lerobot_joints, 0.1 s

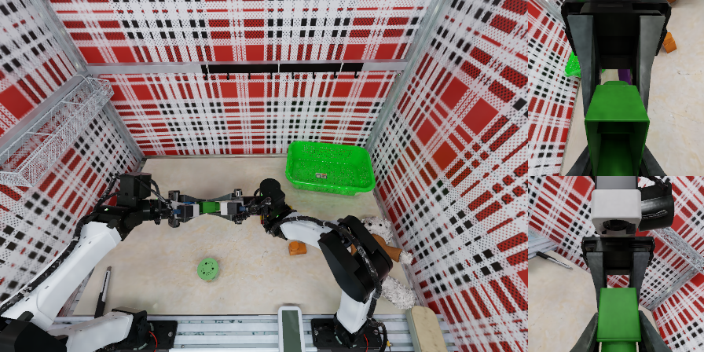R joints 37 105 59 49 -56 -34, 291 89 251, -5 100 4, 81 2 59, 31. L joints -9 71 58 -30 49 78, 302 128 236, 35 -82 -46, -80 0 -60, 31. Camera -52 -69 805, 64 0 -77, -1 -100 -1
{"right_j1.pos": 37.4, "right_j2.pos": 104.9, "right_j3.pos": 59.2, "right_j4.pos": 49.2, "right_j5.pos": -55.8, "right_j6.pos": -33.5, "right_grip.pos": 34, "left_j1.pos": -8.7, "left_j2.pos": 71.5, "left_j3.pos": 58.2, "left_j4.pos": -30.0, "left_j5.pos": 49.0, "left_j6.pos": 78.5, "left_grip.pos": 34}

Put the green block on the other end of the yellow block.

{"right_j1.pos": 37.4, "right_j2.pos": 104.9, "right_j3.pos": 59.2, "right_j4.pos": 49.2, "right_j5.pos": -55.7, "right_j6.pos": -33.5, "right_grip.pos": 0, "left_j1.pos": -8.7, "left_j2.pos": 71.5, "left_j3.pos": 58.2, "left_j4.pos": -30.0, "left_j5.pos": 49.0, "left_j6.pos": 78.4, "left_grip.pos": 50}
